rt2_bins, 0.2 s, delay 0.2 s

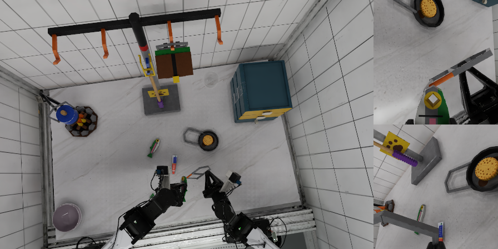R 266 -162 140, 90 25 -35, -13 -63 -77, 4. L 237 -51 194, 34 -61 -72, -10 -78 61, 27. Camera 283 -74 1164, 19 -3 -98, -14 -99 0

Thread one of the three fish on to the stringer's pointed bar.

0 128 128 128 128 128 128 255 127 127 129 127 127 126 209
